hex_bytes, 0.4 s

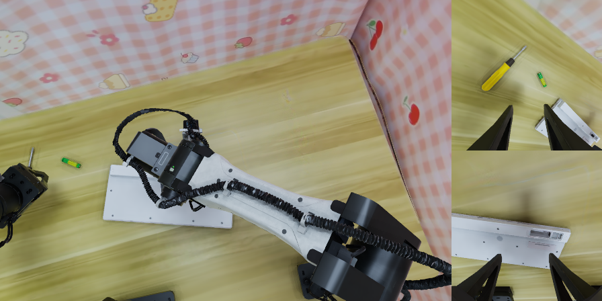R -65 692 87, -5 100 6, 100 5 6, 73. L -383 667 80, -2 93 37, 73 -24 65, 47. Camera 758, 0 98 22, 100 0 0

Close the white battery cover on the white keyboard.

7FD8778277BF7BE87137380081C7F28247EF7E17EB
